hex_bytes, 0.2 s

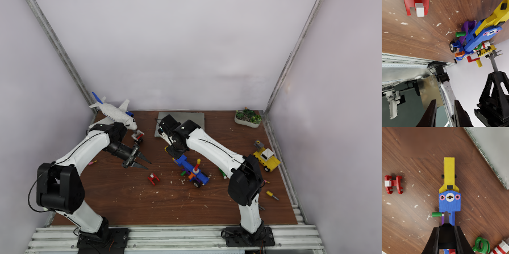R -57 716 438, -16 95 28, 66 -11 74, 20. L -187 714 368, 77 61 -19, 46 -32 83, 24. Camera 896, 0 78 63, 100 -1 0

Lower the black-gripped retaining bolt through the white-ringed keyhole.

85C89384A8597E8835F207FE8007F7800800800BE7
